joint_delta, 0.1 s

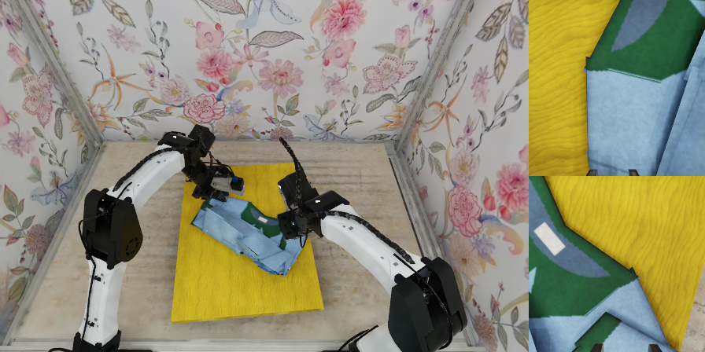R joints 30 85 67 -46 6 9, 312 -142 136, 41 13 -90, 34 -94 2, 25. L joints -22 129 119 -68 25 84, 421 55 116, 2 -45 -89, -94 28 -17, 17. Camera -133 -64 877, 64 0 -77, 0 -100 0

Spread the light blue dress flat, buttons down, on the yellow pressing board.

R476477490513461325501 L510498553469510499501
